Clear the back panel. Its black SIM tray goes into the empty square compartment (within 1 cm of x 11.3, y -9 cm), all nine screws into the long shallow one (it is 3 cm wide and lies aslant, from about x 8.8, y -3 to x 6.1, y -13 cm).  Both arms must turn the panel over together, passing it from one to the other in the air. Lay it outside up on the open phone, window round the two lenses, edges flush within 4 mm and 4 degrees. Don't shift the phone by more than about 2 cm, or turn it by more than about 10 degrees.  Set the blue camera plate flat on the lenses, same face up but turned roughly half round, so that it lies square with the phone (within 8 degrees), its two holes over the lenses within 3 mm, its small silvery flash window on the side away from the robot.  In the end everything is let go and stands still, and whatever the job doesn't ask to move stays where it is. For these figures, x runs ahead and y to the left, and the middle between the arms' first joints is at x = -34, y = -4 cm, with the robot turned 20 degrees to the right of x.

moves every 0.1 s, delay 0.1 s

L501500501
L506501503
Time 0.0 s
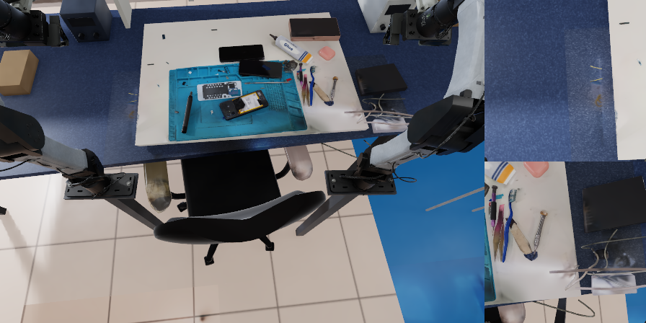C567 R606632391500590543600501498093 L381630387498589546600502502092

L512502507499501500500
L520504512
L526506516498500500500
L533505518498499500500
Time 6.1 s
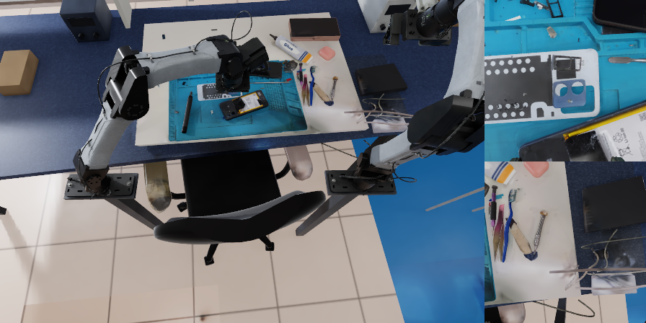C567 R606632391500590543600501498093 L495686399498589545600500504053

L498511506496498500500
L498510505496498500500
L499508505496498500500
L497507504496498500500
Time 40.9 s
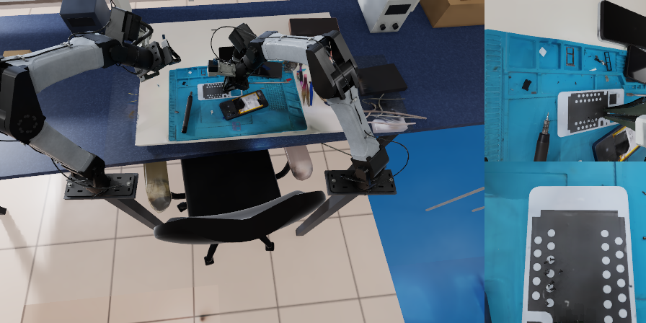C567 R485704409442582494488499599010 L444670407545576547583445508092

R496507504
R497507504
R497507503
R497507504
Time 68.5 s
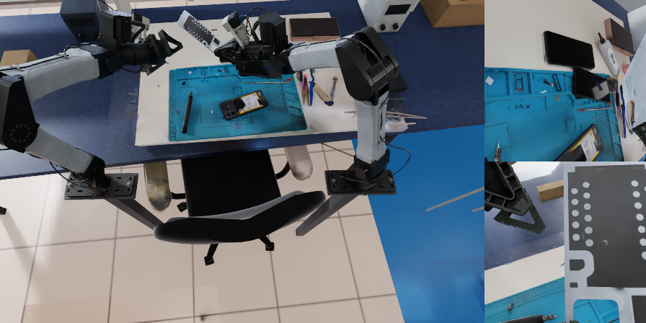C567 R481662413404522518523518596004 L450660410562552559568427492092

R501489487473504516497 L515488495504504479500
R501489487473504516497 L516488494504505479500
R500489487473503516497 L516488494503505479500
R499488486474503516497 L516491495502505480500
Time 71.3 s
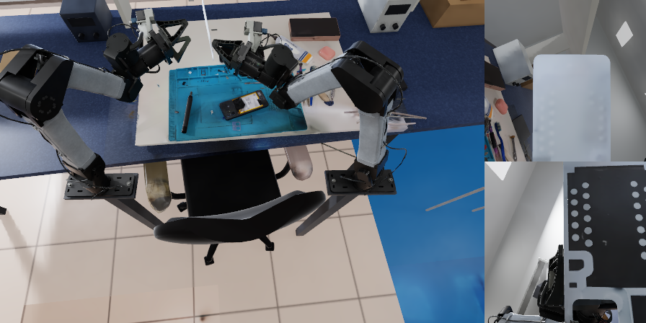C567 R481640398412474540489593536004 L464641412580483558509409460092

R500503500
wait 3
L503500501
L506500501
L514498502
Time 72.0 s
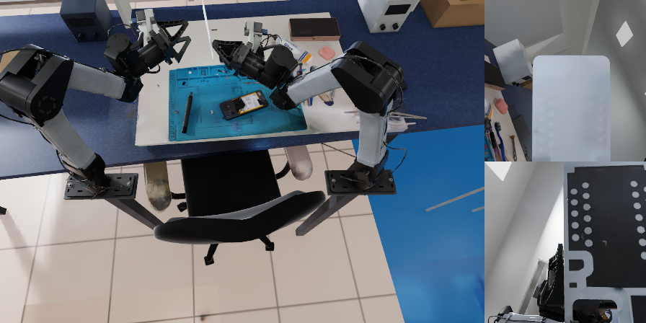C567 R481640398412474541489593536004 L464642412580483558509408461092

L519495504
L515491506
L514487508503499500500
L513486509503499500500
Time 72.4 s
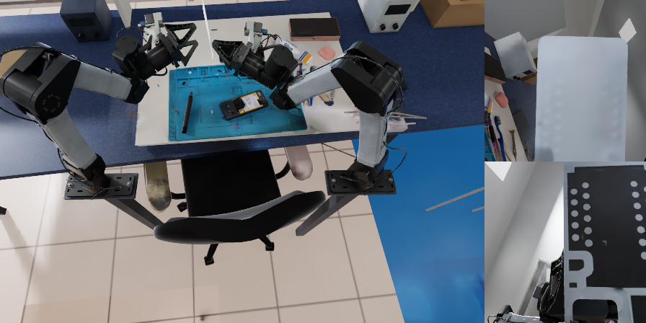C567 R481640398412474541489593536004 L469644411581485557509408463092

L515487508504499500500
L512488507504499500500
L510489507504499500500
L509488507504499500500
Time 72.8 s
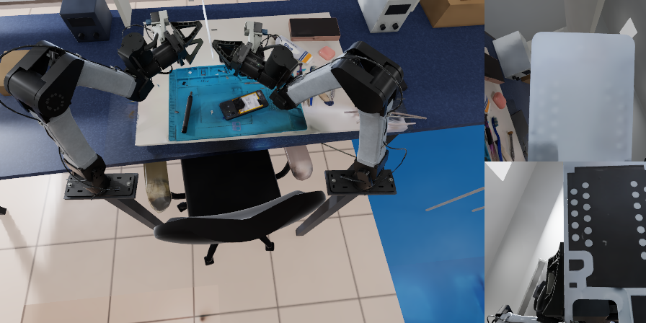C567 R481640398412474541489593536004 L473643412581485557509407463092

L510488507504499500500
L509488506504499500500
L508489506503499500500
L507489506503499500500
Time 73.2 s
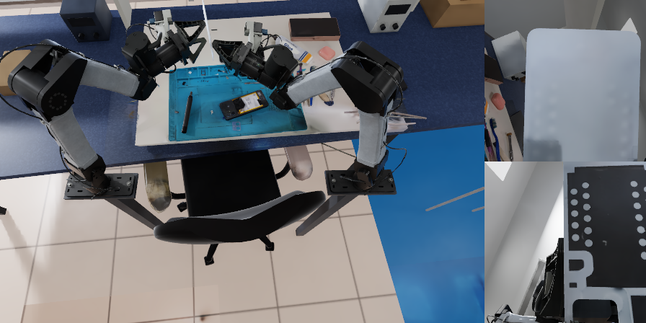C567 R481640398412474541489593536004 L475643413581485557509407463092

L505489506504499500500
L504489505504499500500
L503489505504499500500
L503488504504500500500
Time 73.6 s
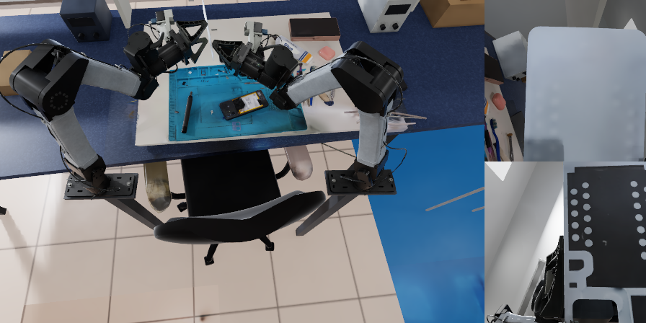C567 R481640398412474541489593536004 L476643413581486558509407464092

L502488504504500500500
L502488504504500499500
L502491503503500500500
L501495502
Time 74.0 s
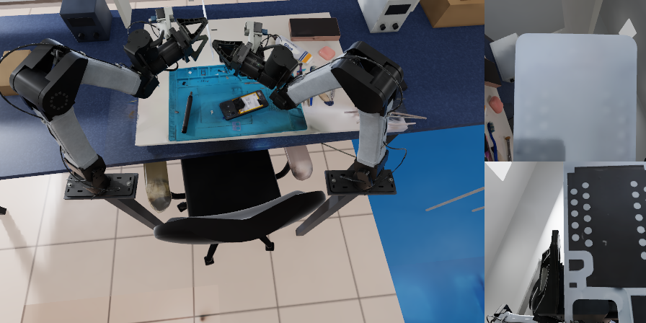C567 R481640398412474541489593536004 L477641414580484557509408461092

L500497501
hold
hold
hold
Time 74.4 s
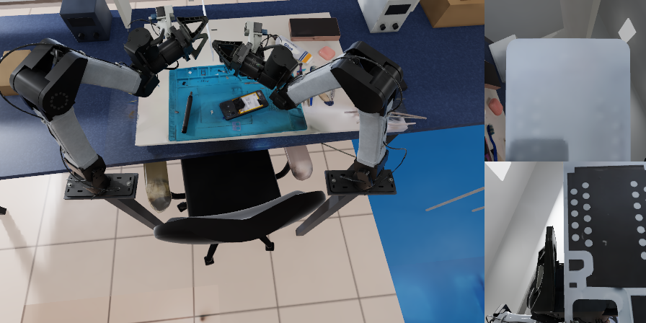C567 R481641398412474541489593536004 L477641415580484557510409461092

hold
L500499500500500499470
L500499500500500499470
L500499500500500499485
L500499500500500499493
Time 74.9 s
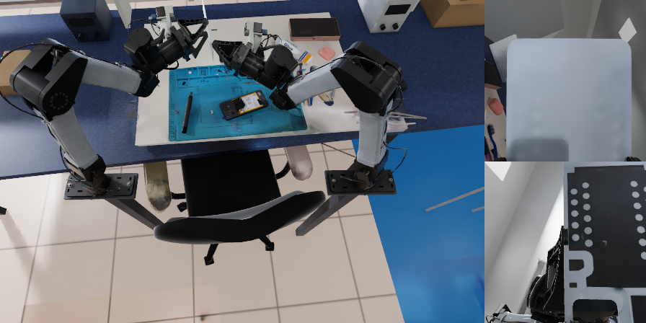C567 R481641398412474541489593536004 L477641415580484557510409461071

L499499500500500499493
L500499500500500499493
hold
hold
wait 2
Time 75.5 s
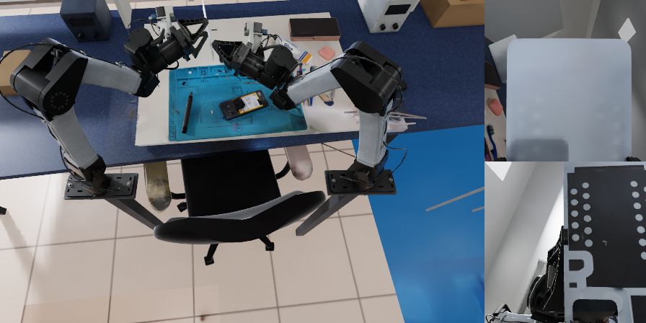C567 R481641398412474540489593536004 L477641415580484557510409461071

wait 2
R499500500500500500521
R499500500500500500521
R500500500500500500514
hold
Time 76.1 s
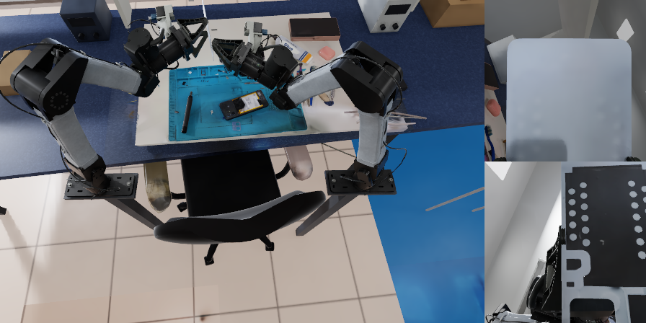C567 R481641398412474540489593536023 L477640414580483557509409460071

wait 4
R503496500
R507493500501500501500
R518491503
R527490505501501501500
R537486513500503501500
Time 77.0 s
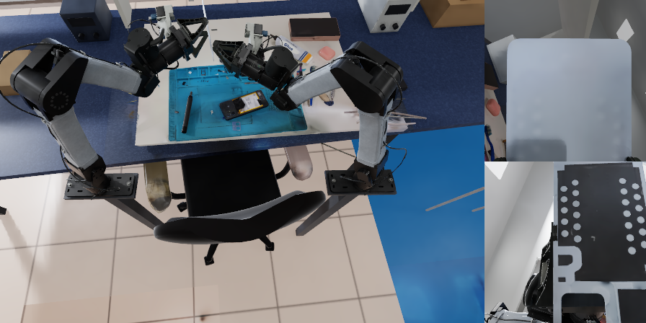C567 R483643399412476541491593535024 L477640414580483557509408461071

R541480516501505502500
R541483519500506501500 L500500499501500502490
R539490522498507498500 L500500498502501503490
R538494523496508497500 L502501495504503506490
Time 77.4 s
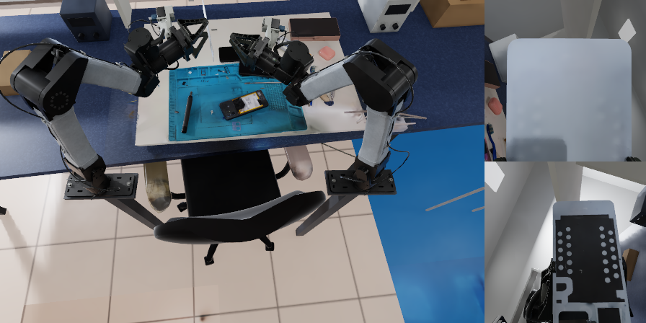C567 R496643408415480549496594533024 L477642415580485557510408462071

R537492521497508498500 L503502492506505509490
R538491519497508498500 L506503488509507513490
R539492519497509498500 L507501485512509516490
R540493517497509498500 L508500483514511517490
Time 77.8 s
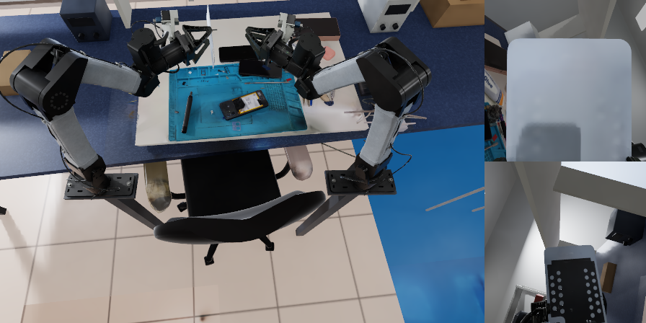C567 R506645415419487557504596527024 L479648413584496554520409462071

R539494516497509498500 L509499483516512518490
R536495514497508499500 L509501483516513519490
R533495511497507499500 L509502483516513519490
R527496508497506499500 L510502482517514519490
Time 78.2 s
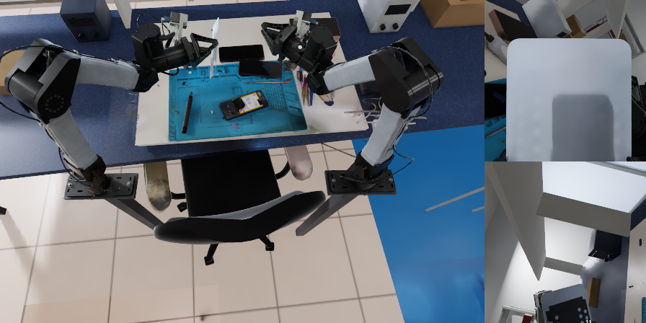C567 R519649423426495567511598519024 L482656409589516543537419455071

R523494505498505499500 L510502483517514518490
R517493502500503500500 L512501482518515518490
R514492501500503500500 L513500482518515518490
R509491499 L512499483518515517490
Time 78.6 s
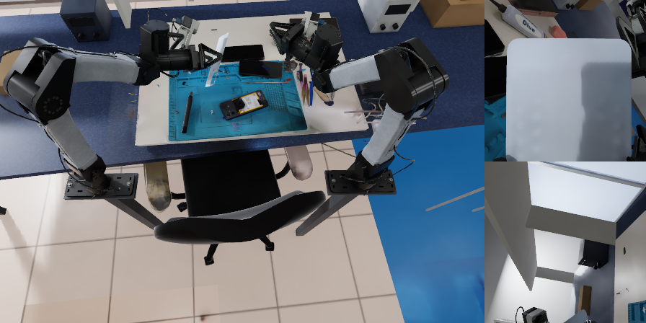C567 R524651425429499570514598515024 L484663405587536533549433444071

R507489498 L512500485518515517490
R507488498 L511503487517514518490
R506488498 L511506489517513518490
R506488498 L511510491516512519490
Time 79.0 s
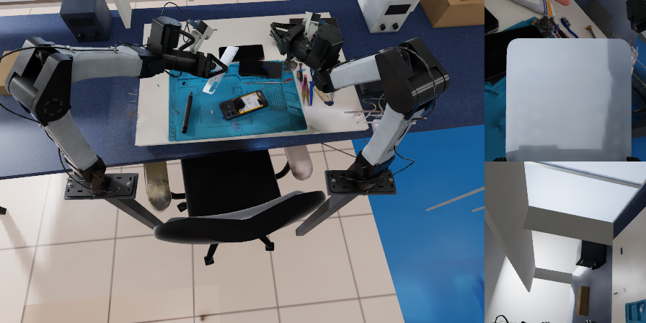C567 R524651425429500570514598514024 L487666399583551524551449431071

R506488498 L511516492515512520490
R505490498 L510520492514512521490
R503495499 L510520493514511521490
L509519493514511520490
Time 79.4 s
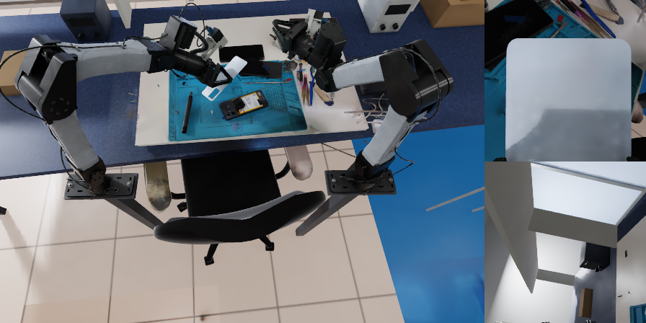C567 R525648425429498571513598516024 L490671395573565520552466422071

L509518494513511520490
L509520494512511521490
L510522495512511521490
L511524497512510518490
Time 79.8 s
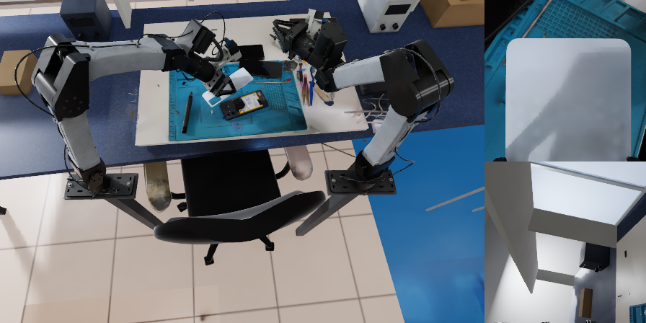C567 R526648425429498571513598516024 L493677391559579518547484413071

L510525499510508516490
L506518501507505511490
L505516502505503508490
L506513503504502505490
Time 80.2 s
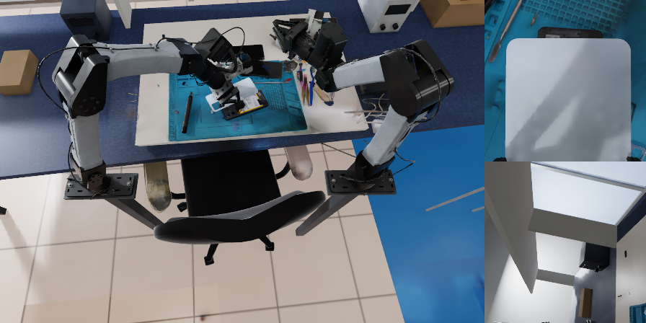C567 R526648425429498571513598516024 L496684390548586519541497409071

L507514501503502504490
L506514500502502504490
L506512500502502503490
L507509501
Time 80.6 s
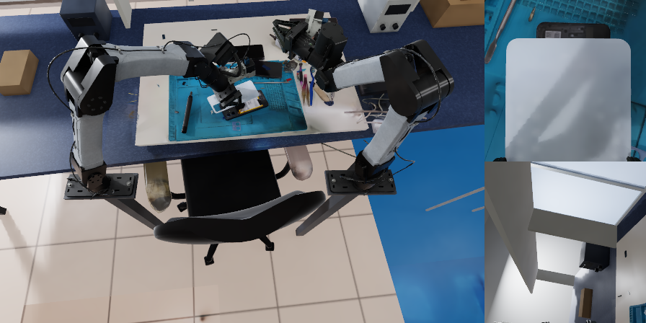C567 R526648425429498571513598516024 L498688391544587520540501408070

L507509501
L507508501
L506507501
L506506500
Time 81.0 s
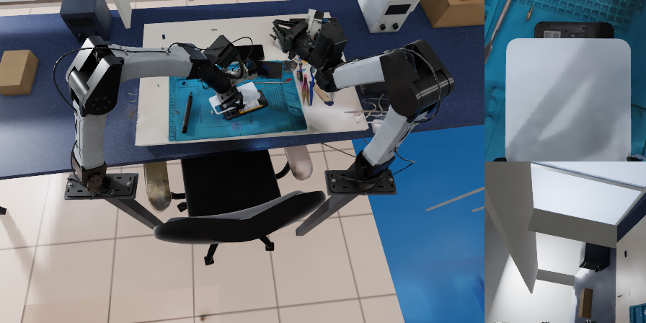C567 R526648425429498571513598516024 L499690391543588520539502408070

L505504500
L505504500
L504503500
L504503500
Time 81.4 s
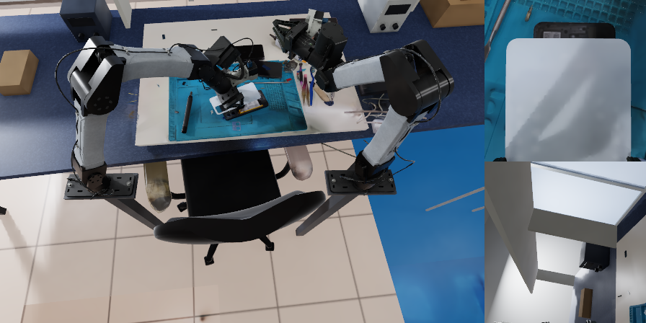C567 R526648425429498571513598516024 L499691391543588521539502408071

L504502499
L504502499
L503502499
L501502500
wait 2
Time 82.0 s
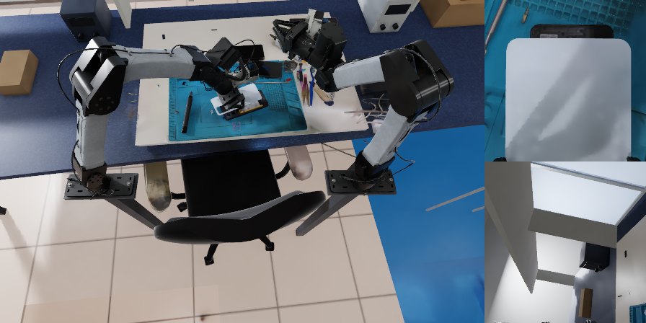C567 R526648425429498571513598516024 L500692391544588521538503408071

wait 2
L501502500
L502503500
L504507501
L506510501
L508513501500500499490
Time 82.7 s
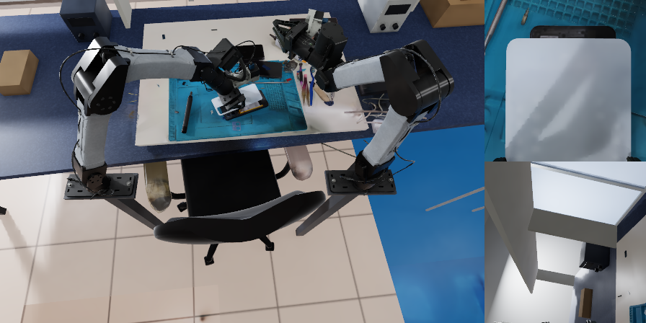C567 R526648425429498571513598516024 L501693392544587521538503408071

L508514500
L505511500
L504510499
L505507500
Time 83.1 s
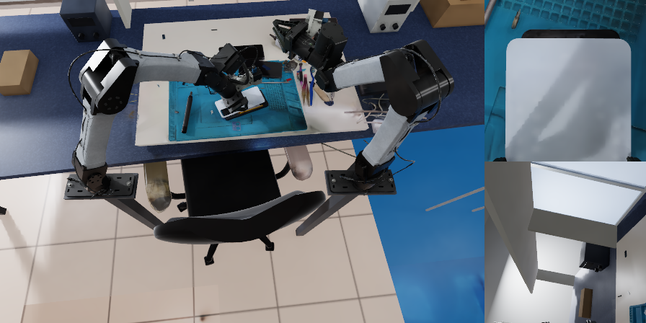C567 R526648425429498571513598516024 L503698392544587521538503407071

L504504500
L504504500
L504503501
L504503501
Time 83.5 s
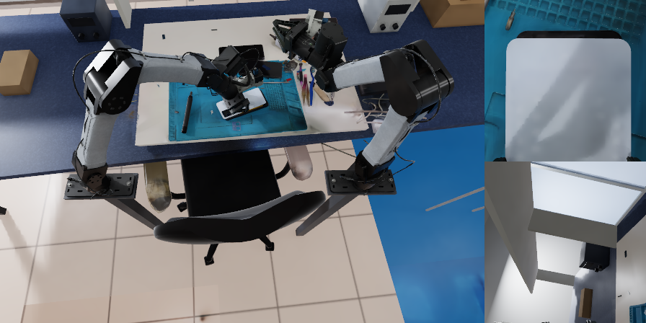C567 R526648425429498571513598516024 L504699393544587521537503407071

L503503501
L504503501
L504503501
L503503500
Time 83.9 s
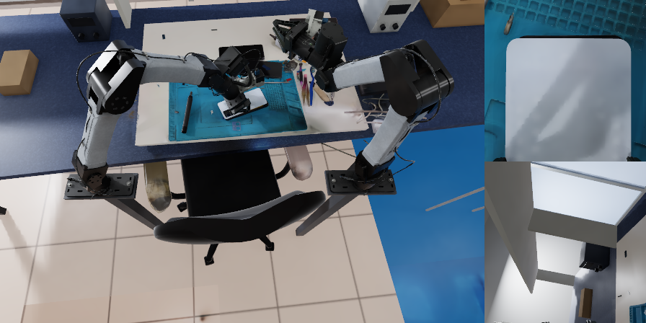C567 R526648425429498571513598516024 L506700393545587521537504407071

L502503499
L501504499
L500504499
L499504498
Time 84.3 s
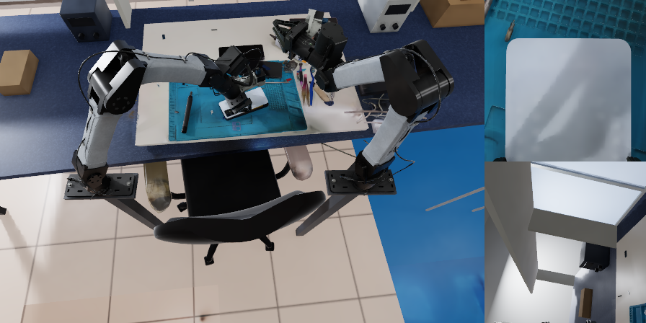C567 R526648425429498571513598516024 L506700394545587522537504407071

L499504498
L499504498
L499504499
L499504498
L500503498
L499503498
L500503498
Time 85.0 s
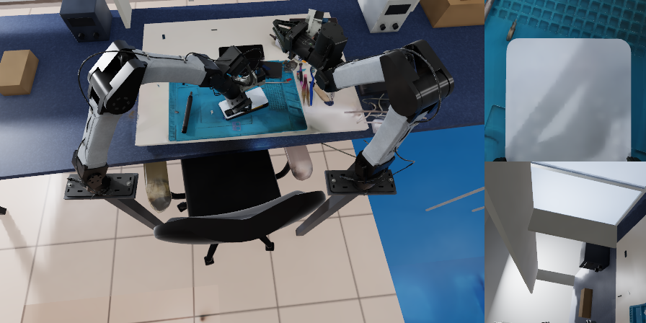C567 R526648425429498571513598516024 L506700394545587522538503408071

L500503498
L500503498
L499503499
L499503498
L499503498500500500515
L499503499500500500515
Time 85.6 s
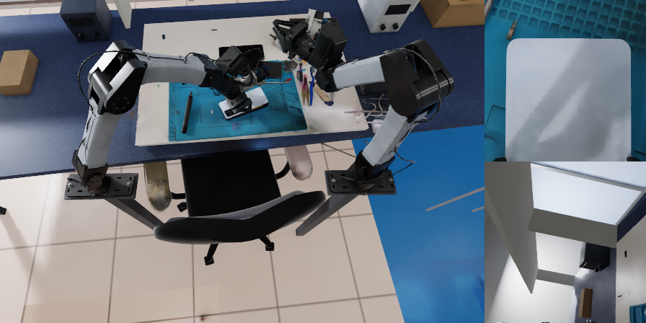C567 R526648425429498571513598516024 L506700394545587522538503408072

L498501499500500500510
L497496501
L497495502
L497494502
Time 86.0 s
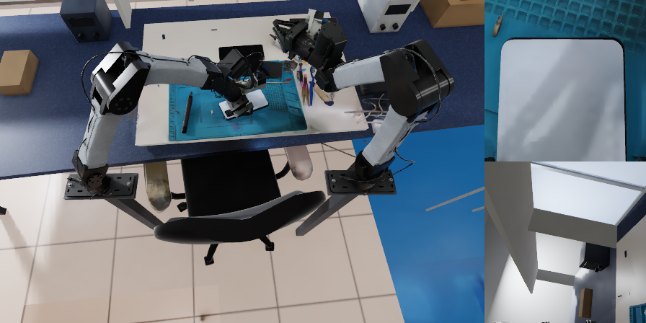C567 R526648425429498571513598516024 L507703392544587521538503407084

L499485504502499498500
L502475504503500496500
L504462505504500494500
L505451506506500492500
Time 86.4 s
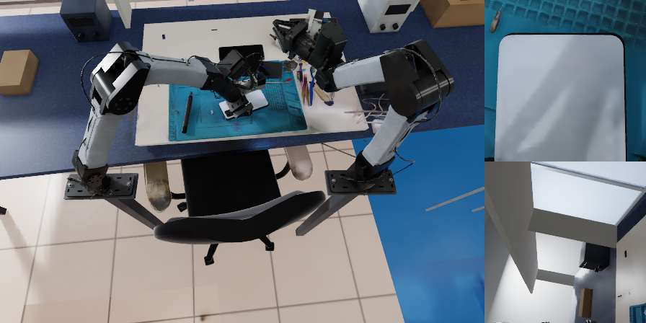C567 R526648425429498571513598516024 L507702392544587521538503408084

L505450505506499492500
L504455504505498493500
L501469499503494495500
L498479496501490497500
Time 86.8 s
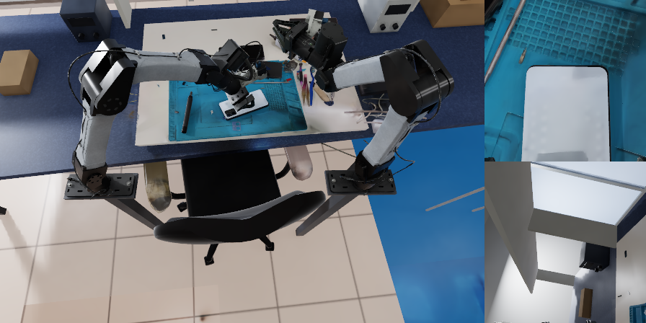C567 R526648425429498571513598516024 L508691393550583525539504408084

L496486490499484499490
L495489484498479499490
L494492482497475500488
L492493483497473500493
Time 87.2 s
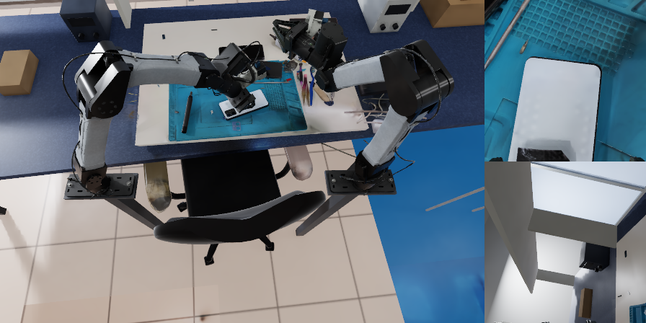C567 R526648425429498571513598516024 L507690389546584530551502414073

L491493486497471500490
L490492486498470500493
L491490487499470499490
L493487487499470498493
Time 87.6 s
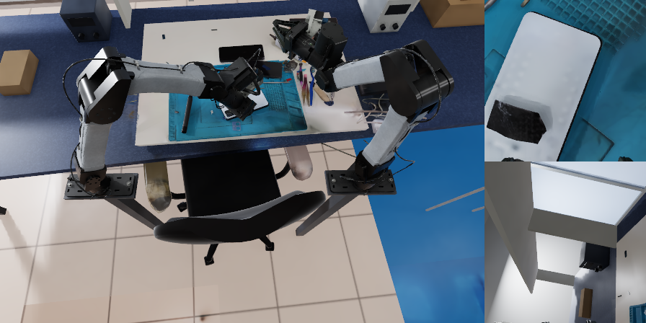C567 R526648425429498571513598516024 L505693382534587535571501429060

L494485488500469497490
L497482490501469496493
L502480491502469495491
L503482491501469495493
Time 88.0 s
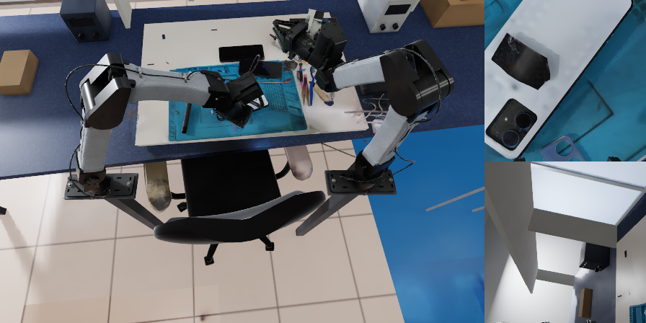C567 R526648425429498571513598516024 L501693374519590539587502451048

L502488490501470496500
L502495490501472496500
L503497494501478497500
L503496496502481497500
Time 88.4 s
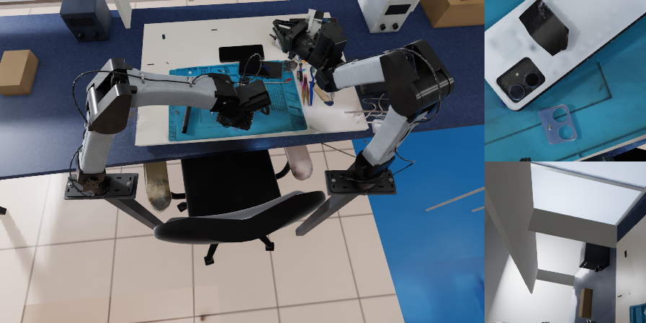C567 R526648425429498571513598516024 L500691369509591541597501476043

L503494498502483497500
L503495497502485498500
L505495498502488498500
L505496498502489498500
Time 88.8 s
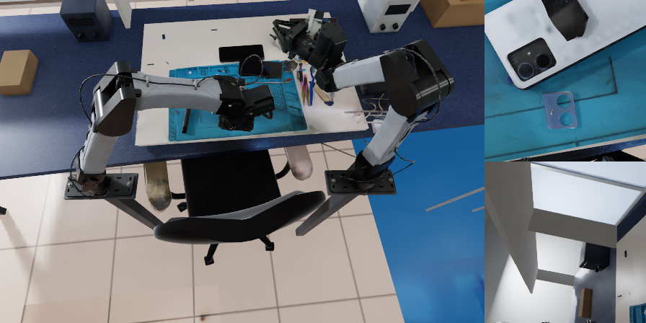C567 R526648425429498571513598516024 L499690366503591541600500491043

L504497497502489499500
L504497498502491499500
L505497499502493499500
L504496500502494499500
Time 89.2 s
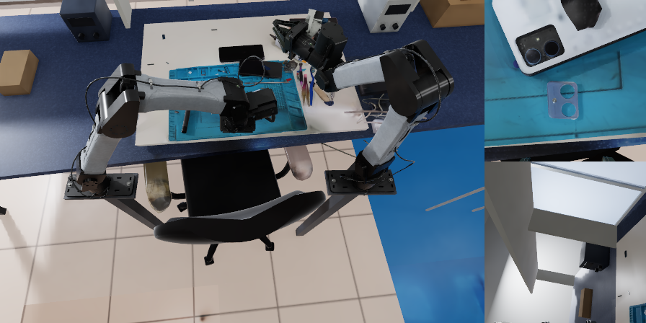C567 R526648425429498571513598516024 L499690364500592540600500501043

L504496501503496499500
L505496502503497499500
L505497502503499500500
L504497503
